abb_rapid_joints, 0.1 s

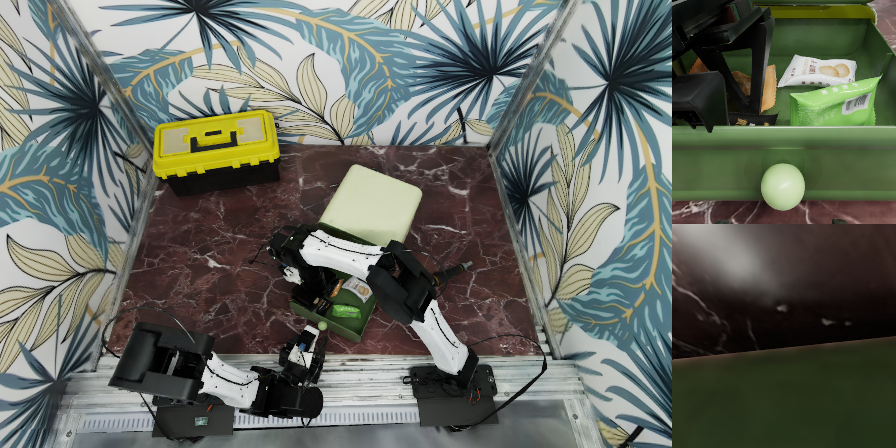R joints 55 129 102 -76 -7 4, 197 15 31, -25 -12 -96, 76 -64 -11, 57. L joints -100 94 20 24 -65 -46, 101 25 51, 83 -43 -35, -46 -89 0, 44. Camera -111 -10 962, 50 -2 -86, -3 -100 1
T_ROB_R: MoveAbsJ [55.1,129.1,101.7,-76.2,-6.8,3.9], vmax, fine, tool0;
T_ROB_R: g_MoveTo 56.5;
T_ROB_L: MoveAbsJ [-100.2,93.6,19.9,23.9,-65.0,-46.4], vmax, fine, tool0;
T_ROB_L: g_MoveTo 43.7;

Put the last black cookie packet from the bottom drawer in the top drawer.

T_ROB_R: MoveAbsJ [56.2,128.6,100.3,-73.2,-2.3,6.0], vmax, fine, tool0;
T_ROB_R: g_MoveTo 57.0;
T_ROB_L: g_MoveTo 43.3;
